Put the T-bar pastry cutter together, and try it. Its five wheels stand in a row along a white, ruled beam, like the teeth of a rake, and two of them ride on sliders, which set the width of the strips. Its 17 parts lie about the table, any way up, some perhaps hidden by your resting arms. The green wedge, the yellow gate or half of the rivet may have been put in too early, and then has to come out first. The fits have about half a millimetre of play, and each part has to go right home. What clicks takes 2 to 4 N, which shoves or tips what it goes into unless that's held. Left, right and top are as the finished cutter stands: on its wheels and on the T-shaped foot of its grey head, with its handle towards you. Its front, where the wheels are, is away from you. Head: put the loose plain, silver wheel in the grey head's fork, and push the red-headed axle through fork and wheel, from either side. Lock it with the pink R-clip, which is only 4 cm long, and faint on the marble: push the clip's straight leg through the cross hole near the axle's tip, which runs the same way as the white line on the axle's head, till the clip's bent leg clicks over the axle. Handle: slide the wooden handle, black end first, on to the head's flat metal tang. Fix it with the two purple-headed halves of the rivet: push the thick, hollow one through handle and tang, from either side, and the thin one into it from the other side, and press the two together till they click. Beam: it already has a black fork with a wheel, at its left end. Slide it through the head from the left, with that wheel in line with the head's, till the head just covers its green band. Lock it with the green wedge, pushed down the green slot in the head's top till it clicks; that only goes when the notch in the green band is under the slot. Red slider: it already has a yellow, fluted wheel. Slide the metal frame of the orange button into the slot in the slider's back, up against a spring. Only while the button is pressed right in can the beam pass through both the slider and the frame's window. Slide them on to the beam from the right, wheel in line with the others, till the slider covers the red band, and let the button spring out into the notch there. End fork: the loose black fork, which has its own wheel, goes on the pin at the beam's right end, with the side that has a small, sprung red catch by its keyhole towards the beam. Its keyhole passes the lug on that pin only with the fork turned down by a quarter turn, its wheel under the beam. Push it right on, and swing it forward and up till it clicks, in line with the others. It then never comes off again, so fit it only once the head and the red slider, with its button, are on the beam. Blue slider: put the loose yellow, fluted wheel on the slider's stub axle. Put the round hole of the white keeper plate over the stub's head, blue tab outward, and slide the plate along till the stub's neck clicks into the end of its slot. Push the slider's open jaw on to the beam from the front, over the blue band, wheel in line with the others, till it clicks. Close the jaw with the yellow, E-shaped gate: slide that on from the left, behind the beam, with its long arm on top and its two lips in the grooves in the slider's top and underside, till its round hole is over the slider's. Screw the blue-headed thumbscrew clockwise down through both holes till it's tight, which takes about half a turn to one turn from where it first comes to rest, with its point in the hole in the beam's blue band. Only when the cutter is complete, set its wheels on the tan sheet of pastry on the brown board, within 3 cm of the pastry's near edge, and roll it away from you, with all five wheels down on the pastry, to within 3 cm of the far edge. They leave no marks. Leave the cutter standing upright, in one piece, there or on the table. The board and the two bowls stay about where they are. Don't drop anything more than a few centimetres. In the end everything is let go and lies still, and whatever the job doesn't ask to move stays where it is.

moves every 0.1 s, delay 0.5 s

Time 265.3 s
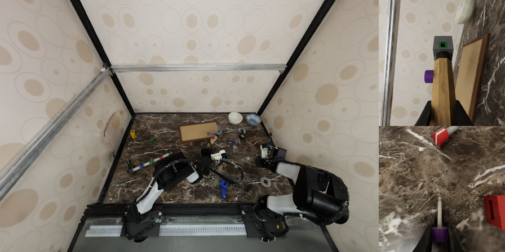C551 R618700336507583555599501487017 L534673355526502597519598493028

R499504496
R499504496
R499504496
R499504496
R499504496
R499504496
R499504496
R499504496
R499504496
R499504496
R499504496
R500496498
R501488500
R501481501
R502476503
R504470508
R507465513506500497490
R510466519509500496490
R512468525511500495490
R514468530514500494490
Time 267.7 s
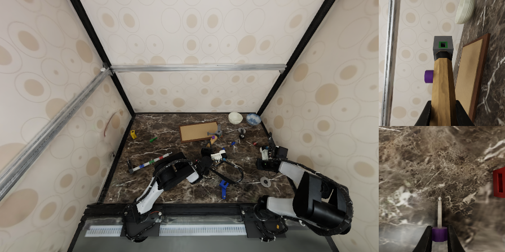C551 R615698328501591541599505487017 L534673355526502597519598493028

R516469533516501493490
R516469533516501493490
R516469534516501493490
R516469534516501493490
R515470532516501493490
R514472531516500493490
R514472530515500494490
R513473530515501494490
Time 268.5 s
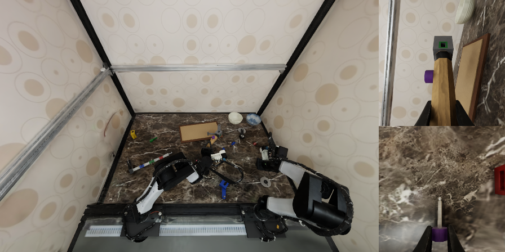C551 R615698328501591540599505487017 L534673355526502597519598493028

R513473530515500494490
R513473531515500494490
R514473531515500494490
R513473531516500494490
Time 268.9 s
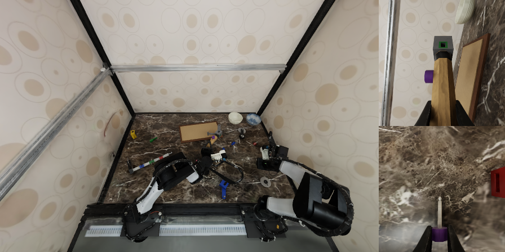C551 R615697328501591541599505486017 L534673355526502597519598493028

R513473531516500494490
R513472531516500494490
R513473531516500494490
R500500500500500500490
hold
R501498503
R504495508504500498490
R504495508504500498490
R503497506503500499490
R501499502501500500490
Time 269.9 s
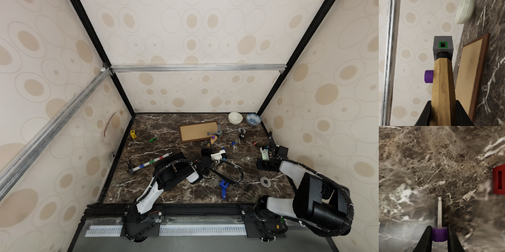C551 R614698327500592538599506486017 L534673355526502597519598493028

R500500500500500500490
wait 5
R500494500
R500489500
R500484501
R502479505
R505475511504500498490
R508471516507500497490
R510472522510500496490
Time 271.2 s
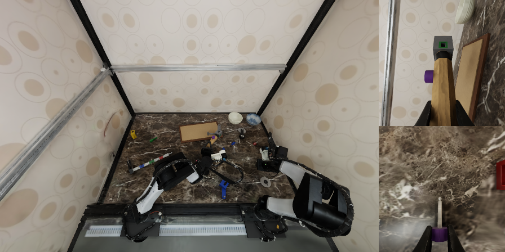C551 R614698325499593537599506486017 L534673355526502597519598493028

R511475525512500495490
R511479526512500495490
R512480527513500494490
R513480528513500494490
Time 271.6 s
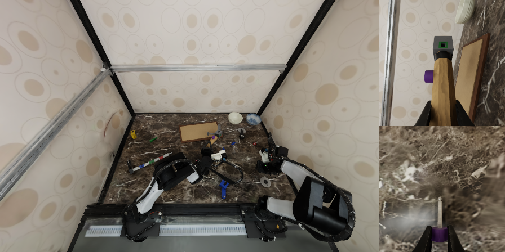C551 R611696320495596528599509486017 L534673355526502597519598493028

R513480529514500494490
R513480529514500494490
R513480529514500494490
R513480529514500494490
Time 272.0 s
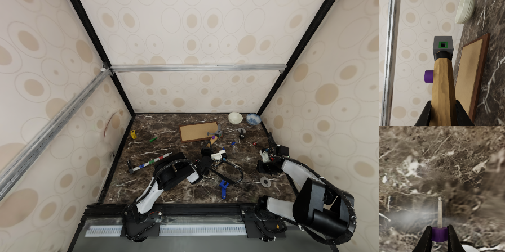C551 R611695319495596526599509486017 L534673355526502597519598493028

R513480529514500494490
R512481528513500494490
R510485524511500495490
R507491517508500497490
R505495511506500498490
R505495511505500498490
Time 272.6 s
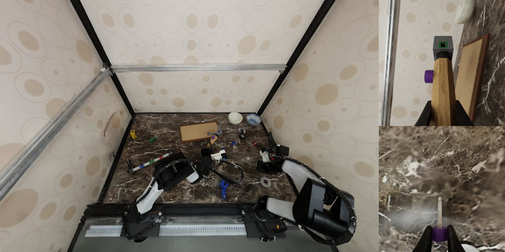C551 R612694320496596528599509486017 L534673355526502597519598493028

R504495510505500498490
R504495510505500498490
R504495510505500498490
R504495510505500498490
